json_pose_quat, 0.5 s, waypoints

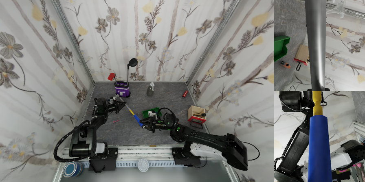R 140 33 252, 14 99 -8, -29 -4 -96, 24. L 325 160 194, 45 -88 -16, 28 -4 96, 11. Camera -112 73 897, 63 -2 -78, -1 -100 1
{"right": {"position": [0.140, 0.033, 0.252], "rotation": [0.675, -0.719, 0.156, 0.051], "gripper": 0.024}, "left": {"position": [0.325, 0.160, 0.194], "rotation": [0.642, 0.715, 0.263, 0.079], "gripper": 0.011}}

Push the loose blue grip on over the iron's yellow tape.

{"right": {"position": [0.151, 0.044, 0.251], "rotation": [0.676, -0.720, 0.145, 0.061], "gripper": 0.000}, "left": {"position": [0.331, 0.165, 0.194], "rotation": [0.639, 0.710, 0.280, 0.089], "gripper": 0.000}}
